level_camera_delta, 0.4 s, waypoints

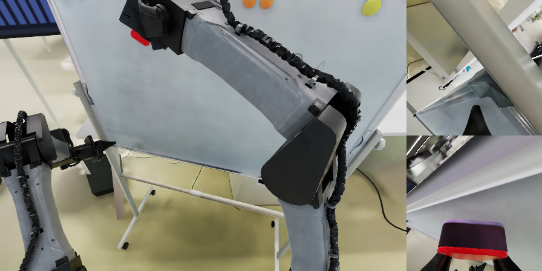R -123 117 519, -25 21 95, 82 57 9, 49. L -367 590 586, 65 29 71, -43 -62 65, 0. Camera 676, 1 68 74, 100 -2 0

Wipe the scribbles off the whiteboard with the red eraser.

R599502494494509470458 L500494496501500500500
